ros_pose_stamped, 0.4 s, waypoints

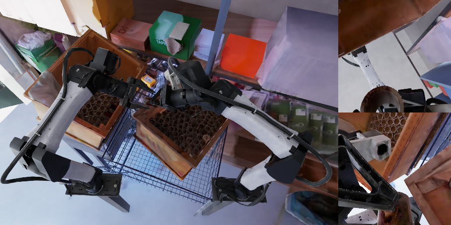R 216 54 1164, 23 78 -59, 24 -63 -74, 30. L 226 77 1164, -1 -88 -47, 82 -27 50, 54. Camera -179 0 1715, 54 1 -84, 4 -100 1
right_pose: {position: {x: 0.2164, y: 0.0540, z: 1.1640}, orientation: {x: -0.889, y: -0.059, z: -0.157, w: 0.427}}
right_gripper: {position: 0.0297}
left_pose: {position: {x: 0.2263, y: 0.0766, z: 1.1644}, orientation: {x: 0.761, y: 0.394, z: -0.241, w: 0.456}}
left_gripper: {position: 0.0543}

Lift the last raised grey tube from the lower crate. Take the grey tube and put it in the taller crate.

right_pose: {position: {x: 0.2166, y: 0.0543, z: 1.1633}, orientation: {x: -0.889, y: -0.058, z: -0.156, w: 0.427}}
right_gripper: {position: 0.0000}
left_pose: {position: {x: 0.2272, y: 0.0775, z: 1.1510}, orientation: {x: 0.762, y: 0.407, z: -0.241, w: 0.443}}
left_gripper: {position: 0.0553}
